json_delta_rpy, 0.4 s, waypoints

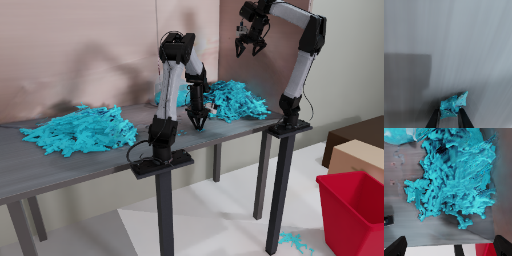R 272 -258 312, 44 -1 -90, -1 -100 0, 95. L 213 38 14, -10 -2 -99, -98 -18 10, 22. Camera -767 620 505, 80 -45 -40, -49 -87 0

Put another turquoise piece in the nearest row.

{"right": {"position": {"x": 0.0, "y": 0.0, "z": 0.1}}, "left": {"position": {"x": 2.6, "y": -1.6, "z": 7.7}, "rotation": {"roll": -1.0, "pitch": -0.9, "yaw": 0.0}, "grip": 0.14}}
